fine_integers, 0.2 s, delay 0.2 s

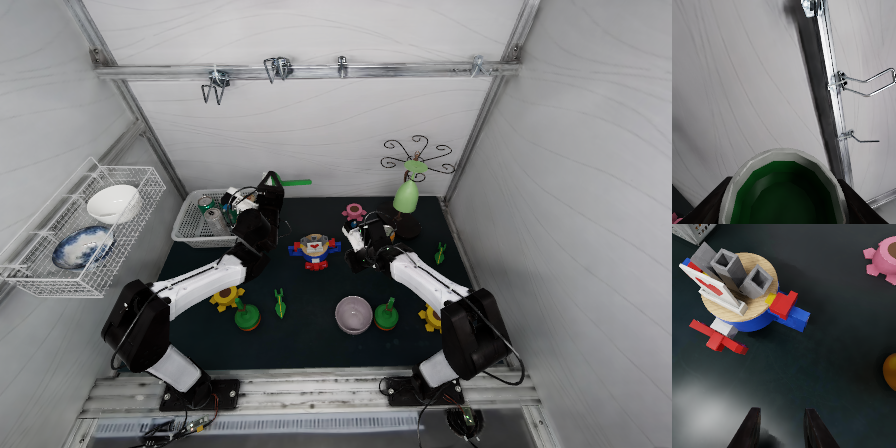R 355 -118 142, 51 39 -76, 52 -85 -9, 29. L 449 114 376, 98 4 22, -19 -32 93, 66. Camera -135 -60 882, 65 -1 -76, -2 -100 0
35518,-11841,14218,-26335,-6965,-9237,2907,44885,11443,37557,12385,9353,15888,6582

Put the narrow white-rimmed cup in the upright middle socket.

35819,-11398,13488,-26424,-8386,-9585,2970,43950,6545,37154,17777,3062,16967,2544
